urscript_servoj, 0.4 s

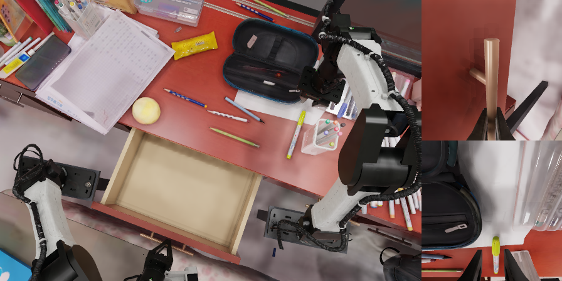R joints 8 114 83 -69 -3 19, 320 -274 211, -18 3 -98, -19 -98 0, 25. L joints -130 145 86 -58 -38 -40, -122 21 68, 71 -11 -70, -69 11 -72, 9. Camera 28 -74 1027, 17 3 -99, 20 -98 0
servoj([0.1435, 1.9870, 1.4494, -1.2128, -0.0597, 0.3290]) # right
rq_move(188) # right
servoj([-2.2613, 2.5353, 1.4959, -1.0195, -0.6594, -0.7034]) # left
rq_move(230) # left

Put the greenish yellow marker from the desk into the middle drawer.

servoj([0.1416, 1.9913, 1.4491, -1.2430, -0.0661, 0.3257]) # right
rq_move(190) # right
servoj([-2.2618, 2.5353, 1.4978, -1.0208, -0.6564, -0.7035]) # left
rq_move(255) # left
